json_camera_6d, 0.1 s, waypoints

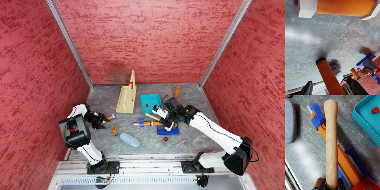R 123 171 761, -42 36 83, 50 -67 55, 15. L -270 220 863, 63 48 60, 58 -82 5, 53. Camera 888, 0 -64 -77
{"right": {"position": [0.123, 0.171, 0.761], "rotation": [-0.756, -0.647, -0.099, 0.501, -0.669, 0.549], "gripper": 0.015}, "left": {"position": [-0.270, 0.220, 0.863], "rotation": [-0.517, -0.315, 0.796, 0.576, -0.816, 0.050], "gripper": 0.053}}

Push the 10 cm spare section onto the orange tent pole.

{"right": {"position": [0.124, 0.170, 0.762], "rotation": [-0.756, -0.646, -0.104, 0.497, -0.670, 0.552], "gripper": 0.000}, "left": {"position": [-0.264, 0.224, 0.843], "rotation": [-0.617, -0.094, 0.782, 0.419, -0.880, 0.225], "gripper": 0.054}}
